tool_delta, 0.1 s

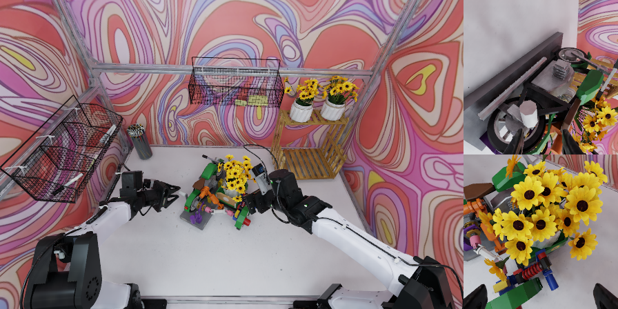R 98 619 414, -44 62 65, 82 0 57, 93. L -203 690 457, 64 53 56, 26 -83 48, 33. Camera 818, 2 72 70, 100 -2 0

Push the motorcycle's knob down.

R500500500500500500501 L507487500503503497499
